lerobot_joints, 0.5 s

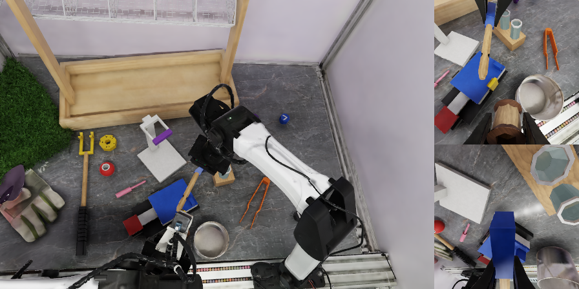R joints 35 105 90 -68 -14 62, 282 -63 133, -2 26 -96, -47 -86 -22, 17. L joints -93 77 57 -42 -42 -55, 97 -3 164, 64 -35 -68, -47 -88 1, 32. Camera 5 -6 865, 42 -13 -90, -6 -99 11
{"right_j1.pos": 35.4, "right_j2.pos": 104.7, "right_j3.pos": 89.9, "right_j4.pos": -67.9, "right_j5.pos": -13.6, "right_j6.pos": 62.0, "right_grip.pos": 19, "left_j1.pos": -93.1, "left_j2.pos": 77.1, "left_j3.pos": 56.9, "left_j4.pos": -42.5, "left_j5.pos": -42.0, "left_j6.pos": -54.9, "left_grip.pos": 35}

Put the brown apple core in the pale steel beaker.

{"right_j1.pos": 35.5, "right_j2.pos": 104.3, "right_j3.pos": 89.7, "right_j4.pos": -67.8, "right_j5.pos": -13.3, "right_j6.pos": 62.3, "right_grip.pos": 0, "left_j1.pos": -84.8, "left_j2.pos": 98.5, "left_j3.pos": 87.2, "left_j4.pos": -62.5, "left_j5.pos": -19.6, "left_j6.pos": -51.3, "left_grip.pos": 31}
